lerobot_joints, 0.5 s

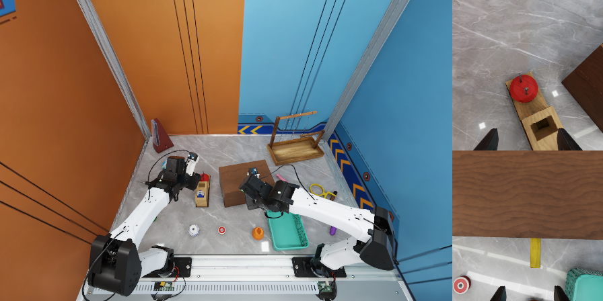R joints 59 83 72 -53 20 41, 226 -49 167, 50 14 -86, 23 -97 -2, 41. L joints -13 70 50 -26 9 9, 336 208 157, 64 -29 -71, -41 -91 1, 51. Camera -127 59 879, 65 1 -76, 0 -100 -1
{"right_j1.pos": 58.5, "right_j2.pos": 83.4, "right_j3.pos": 71.6, "right_j4.pos": -53.5, "right_j5.pos": 20.4, "right_j6.pos": 40.8, "right_grip.pos": 44, "left_j1.pos": -12.6, "left_j2.pos": 70.2, "left_j3.pos": 49.9, "left_j4.pos": -25.7, "left_j5.pos": 8.5, "left_j6.pos": 8.6, "left_grip.pos": 54}

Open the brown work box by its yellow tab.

{"right_j1.pos": 57.8, "right_j2.pos": 84.7, "right_j3.pos": 71.0, "right_j4.pos": -51.8, "right_j5.pos": 22.0, "right_j6.pos": 41.3, "right_grip.pos": 43, "left_j1.pos": -12.8, "left_j2.pos": 70.4, "left_j3.pos": 50.9, "left_j4.pos": -26.1, "left_j5.pos": 8.8, "left_j6.pos": 9.1, "left_grip.pos": 53}
